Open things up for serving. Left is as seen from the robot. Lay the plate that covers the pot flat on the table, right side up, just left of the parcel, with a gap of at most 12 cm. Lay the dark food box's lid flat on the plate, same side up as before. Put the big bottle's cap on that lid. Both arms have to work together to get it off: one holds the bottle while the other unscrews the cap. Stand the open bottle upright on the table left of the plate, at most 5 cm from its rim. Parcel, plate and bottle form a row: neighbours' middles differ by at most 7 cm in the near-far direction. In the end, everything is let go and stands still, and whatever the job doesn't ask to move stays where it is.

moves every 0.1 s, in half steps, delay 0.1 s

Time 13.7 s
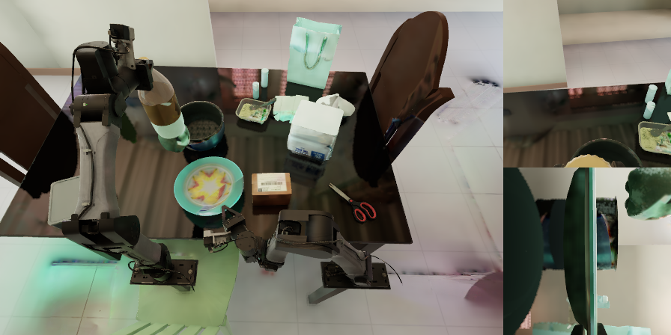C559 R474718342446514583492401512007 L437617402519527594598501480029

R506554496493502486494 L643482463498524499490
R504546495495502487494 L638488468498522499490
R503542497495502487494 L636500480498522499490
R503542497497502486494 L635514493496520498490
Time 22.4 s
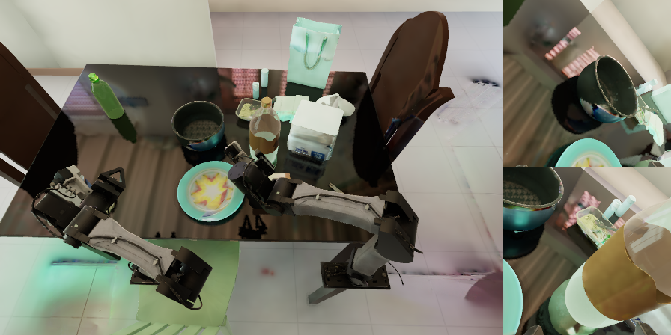C559 R497668367482539590581454536057 L400669342502537593564428527072

R540432551481534540500 L434532439505488450500
R539442548482534538500 L428528438510484450500
R536446543484532534500 L418524441512478451500
R536446539486530533500 L411516444516474450500
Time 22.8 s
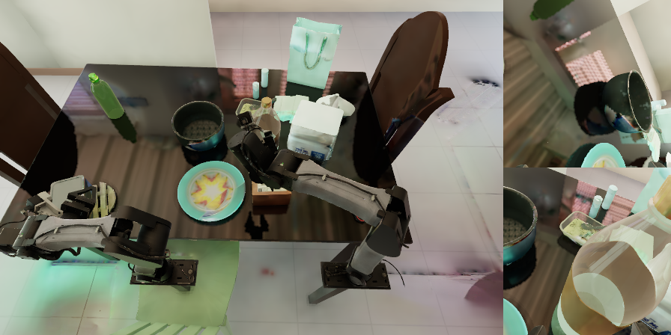C559 R500657376490543590595476522054 L379679331497541591543418538072

R534450533488528530500 L400520448517470449500
R535454532489526526500 L391526449518466447500
R531462526492520520500 L392532453518464447500
R528470520491516516500 L388536456519462449500
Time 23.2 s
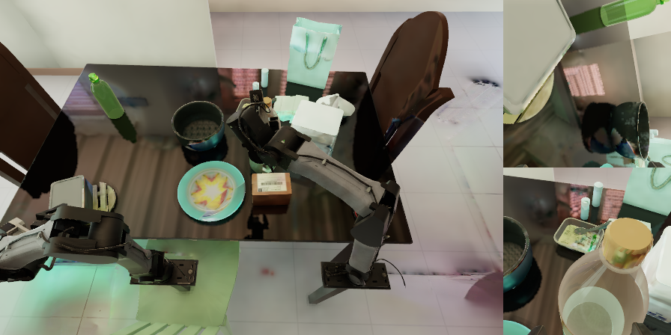C559 R502649382495546589599492509054 L359687322489541591520412543072

R524476514494512510500 L410538467518468456500
R521476513496510509500 L429540479519472460500
R520480508498508506500 L460528492517480468500
R518480509500506504500 L480516501517486475500
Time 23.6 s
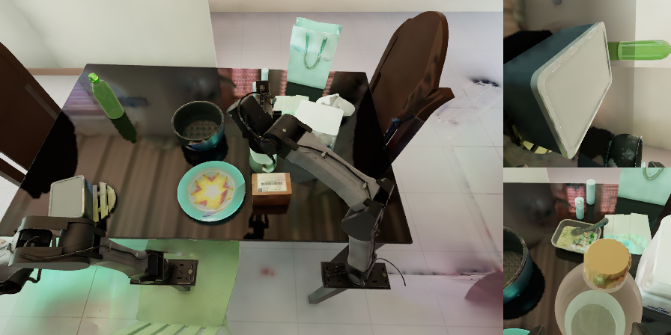C559 R504647384498549587600498504054 L344696318482541589503410543072

R517482507 L501502503515492478500
R514482508 L513500505515496478500
R512482507 L521500506516498476500
R512482507 L523500507516498476500
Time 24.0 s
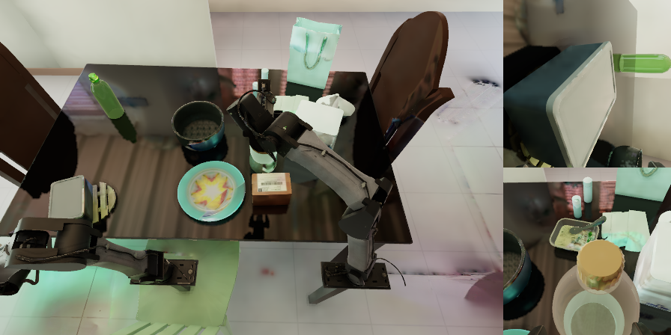C559 R504647384499550587600499502054 L341697317479541589503410543072

R510480506 L526498506516498476500
R510480506 L527498507516498476500
R508482506 L527498507515498478500
R506488502 L526498506513500479500
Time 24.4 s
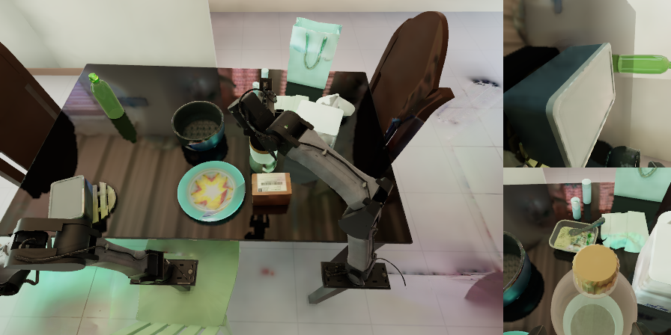C559 R505646385499549587600500501054 L341697318479539590501409540072

R504492502 L522498505510500480500
R503492499 L518498503506500485500
R502492501 L513496501504500491500
R502492501 L508496501
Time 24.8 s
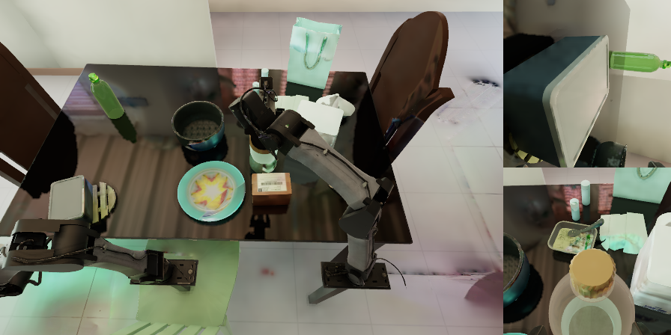C559 R506646385499549587600499502054 L343697318482537591494407536072

R501492498 L504496500
R501492498
R501492498
R501492498
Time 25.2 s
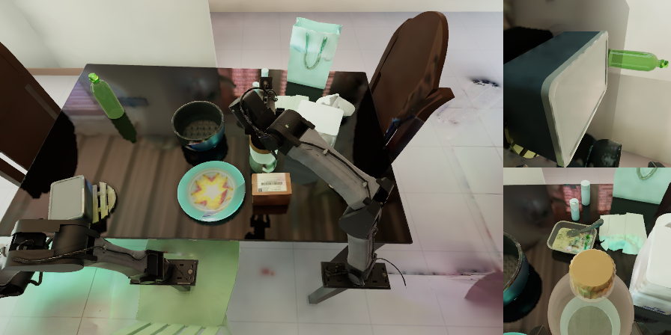C559 R506646385499549587600498502054 L344696318483536592492407535072

R501492498
R501494498
R501494498
R501494498
R501494498
R501494498
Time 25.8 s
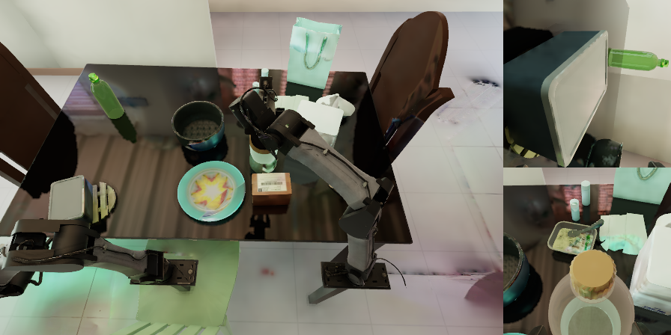C559 R506646385499549587600499502054 L344696318483536592492407536072

R501496498
R503496499
hold
hold
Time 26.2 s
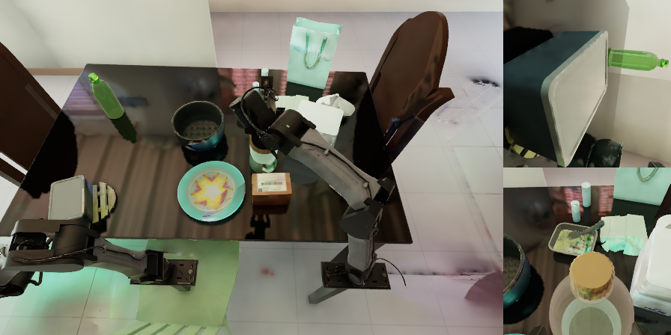C559 R506645385499548588600499502054 L344696318483536592492407536072

hold
R499506502
R499506502
R497504501 L497504503501500503500
R499506502 L496508505505500504500
R500506500 L495522513511500505500
R500506500 L497536523518500503500
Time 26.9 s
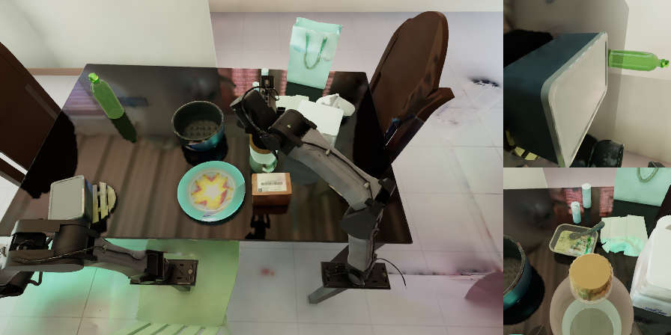C559 R506645385499548588600500502054 L343697318481536592496407535072

R498506499 L498554536522500498500
R500504500 L493562543522500498500
R499504502 L489562547516502498500
R500504500 L486554544507502499500
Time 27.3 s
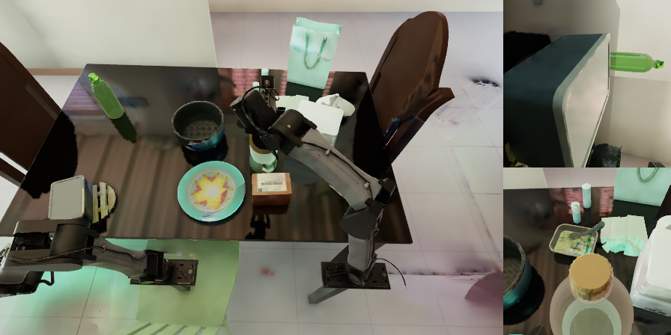C559 R506645385499548588600500502054 L344704323481528594495404528072

R500504500 L483542536499500497500
R500504500 L487536531493500497500
R500504500 L493536523490498494500
R500504500 L497540518486498492500
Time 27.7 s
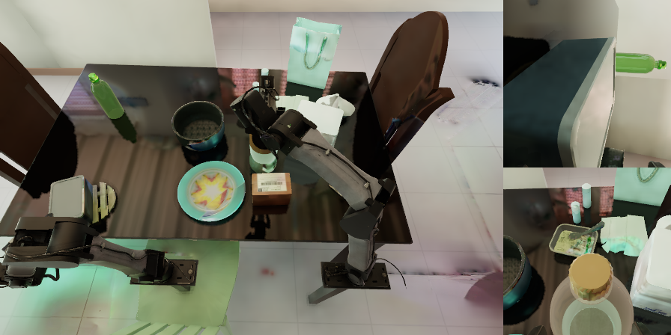C559 R506645385499548588600500502054 L341706327481529594498404529072

R500504500 L502538512489498491500
L503534508490498492500
L502530505492498493500
L504528506494498493500
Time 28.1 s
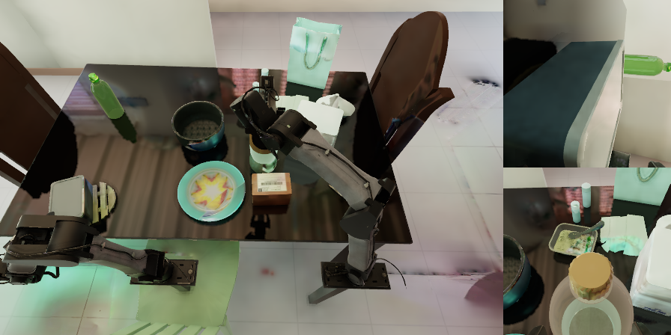C559 R506645385499548588600499502054 L341708328481532593496405532072

L504526506496498494500
L504526506496500494500
L504522506498500495500
L503518503
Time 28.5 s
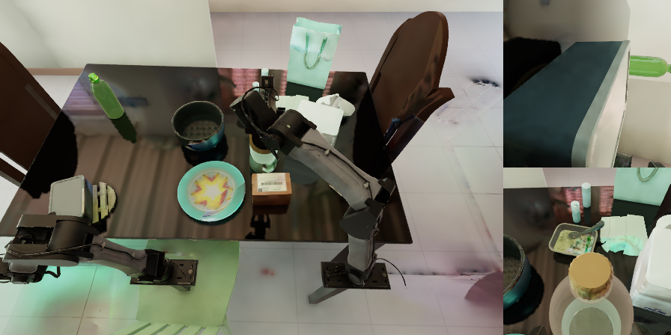C559 R506645385499548588600499502054 L341709329481534592495406533072

L502514501
L502508501
hold
hold
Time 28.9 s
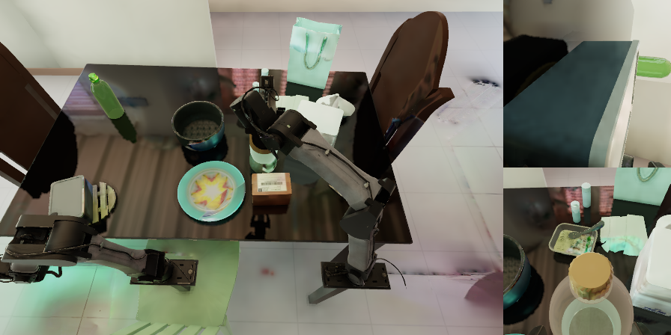C559 R506645385499548588600499502054 L341711329481534592494406534072

hold
L500500500501500498460
L502500501501500498460
L502500501501500498460
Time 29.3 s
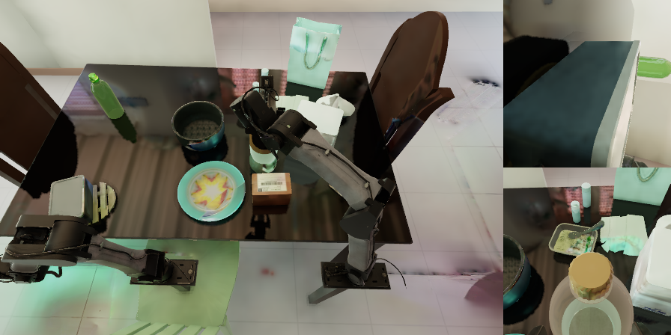C559 R506645385499548588600499502054 L341711329481534592493406534033

L500498500500500500467
L501502498498500499475
L500514494491498496491
L500516494491496496491
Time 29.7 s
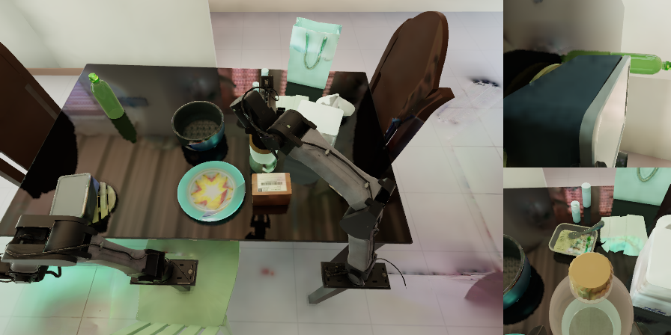C559 R506645385499548588600499502054 L341709330482530594496405530010

L500514494491496496491
L500510494491496496491
L500504494493498497491
L502490494493498497491
L502476496493498497491
L502454496493496497491
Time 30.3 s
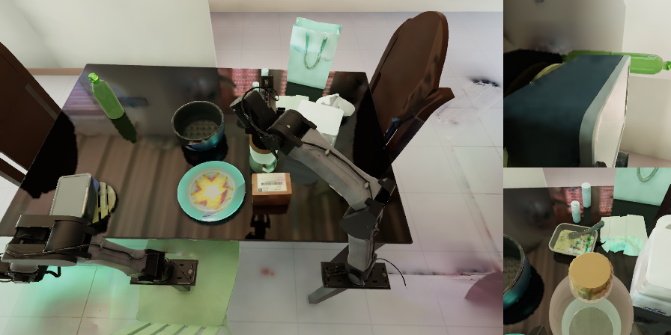C559 R506645385499548588600499502054 L341708329482532593495405531010

L502434496
L499422497
L496418498
L497422503508502506491
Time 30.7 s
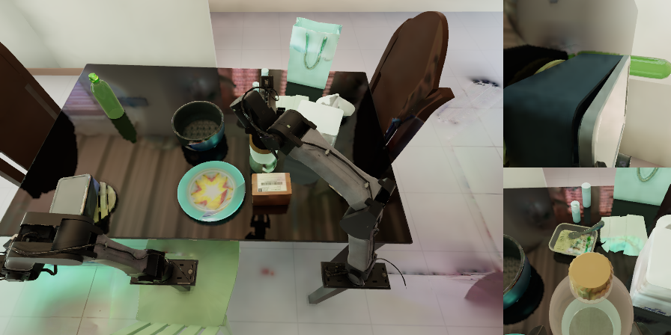C559 R506645385499548588600499502054 L342705328481539590490408538010

L496424505511504509491
L495430507513504512492
L493432506514504514492
L493434508515504517492
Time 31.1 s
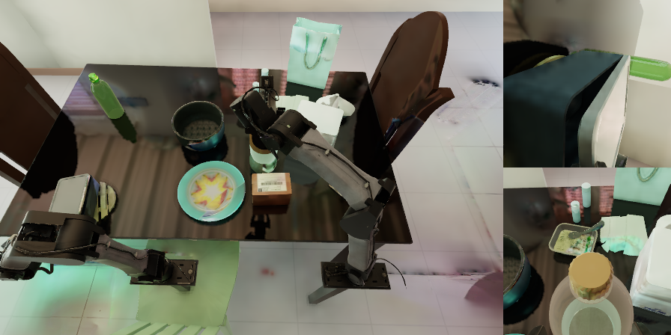C559 R506645385499548588600499502054 L342704328483541589486409539010

L491432507514504519492
L491432507514504519492
L491432507514504519492
L491440507515504517492
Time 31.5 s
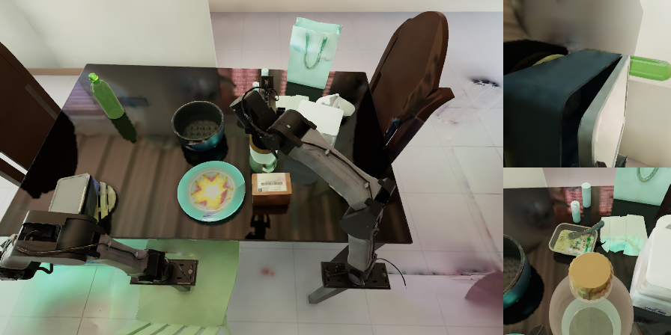C559 R506645385499548588600499502054 L342701328482541589488409539010

L495456507515504511492
L500476506513504505492
L500488506510504502492
L498492504506502502492
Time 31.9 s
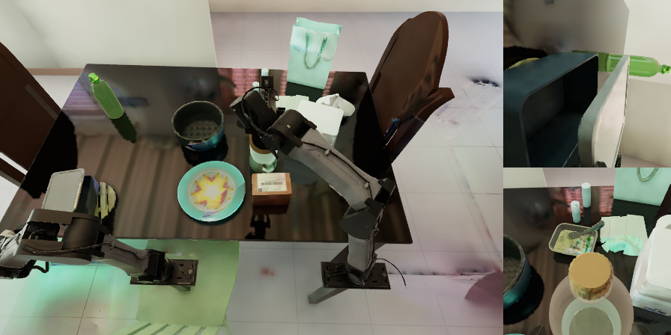C559 R506645385499548588600499502054 L342696329482536592493407535010

L497496501
hold
hold
hold
